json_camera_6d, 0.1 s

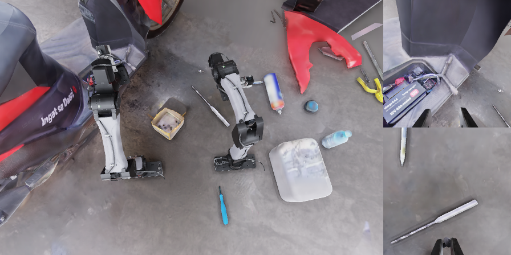R 172 -150 1178, 30 21 93, 25 93 -29, 10. L -278 -226 969, -8 -64 77, 98 -20 -7, 32. Camera 1298, 0 -27 -96
{"right": {"position": [0.172, -0.150, 1.178], "rotation": [0.921, -0.315, -0.228, 0.245, 0.926, -0.288], "gripper": 0.010}, "left": {"position": [-0.278, -0.226, 0.969], "rotation": [-0.193, -0.744, -0.640, 0.978, -0.197, -0.067], "gripper": 0.032}}

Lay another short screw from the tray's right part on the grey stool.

{"right": {"position": [0.207, -0.178, 1.174], "rotation": [0.938, -0.212, -0.273, 0.187, 0.975, -0.116], "gripper": 0.008}, "left": {"position": [-0.278, -0.226, 0.969], "rotation": [-0.193, -0.743, -0.641, 0.978, -0.196, -0.067], "gripper": 0.032}}
